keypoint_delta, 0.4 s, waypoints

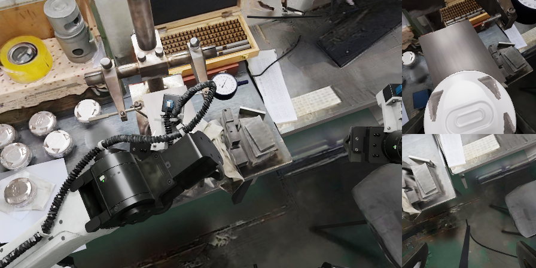R 361 614 269, -2 89 45, 100 3 -1, 94. L -47 557 238, 7 72 69, 99 3 -13, 83. Camera 924, 1 91 43, 100 -1 0

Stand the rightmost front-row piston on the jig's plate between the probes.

R500500500 L491485504464487520522491504
